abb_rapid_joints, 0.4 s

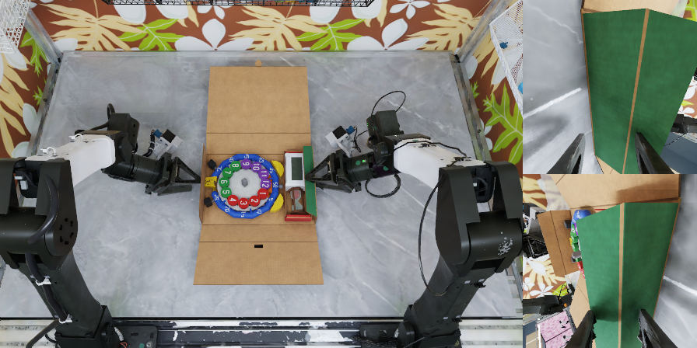R joints 6 112 65 -33 -55 11, 342 -131 54, 0 83 -56, -1 -56 -83, 42. L joints -2 116 68 -42 55 -2, 338 154 45, -4 -82 -58, 2 -58 82, 42. Camera -4 -2 854, 41 -1 -91, -1 -100 0
T_ROB_R: MoveAbsJ [5.8,112.1,64.6,-32.6,-55.2,11.0], vmax, fine, tool0;
T_ROB_R: g_MoveTo 41.7;
T_ROB_L: MoveAbsJ [-1.8,116.1,67.9,-41.9,54.6,-2.0], vmax, fine, tool0;
T_ROB_L: g_MoveTo 41.6;

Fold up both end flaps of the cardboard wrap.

T_ROB_R: MoveAbsJ [5.9,112.0,64.6,-32.2,-54.7,11.1], vmax, fine, tool0;
T_ROB_R: g_MoveTo 42.3;
T_ROB_L: MoveAbsJ [-5.3,113.5,66.0,-34.8,54.8,-9.6], vmax, fine, tool0;
T_ROB_L: g_MoveTo 42.2;
